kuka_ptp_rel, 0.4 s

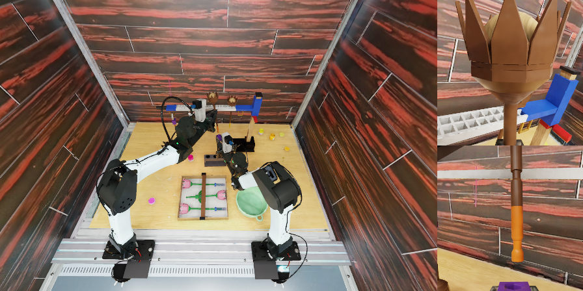R joints 29 111 47 76 3 -2, 453 -63 217, 88 43 18, 43 -90 3, 20. L joints -35 110 85 32 -1 -15, 492 -38 348, 82 -55 12, -57 -78 26, 7. Camera -112 -47 859, 63 -2 -78, 0 -100 2

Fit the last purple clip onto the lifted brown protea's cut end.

R: PTP_REL {A1 0.01, A2 0.03, A3 0.18, A4 -0.12, A5 0.03, A6 -0.01}
R: GRIP(0.0)
L: GRIP(0.0)
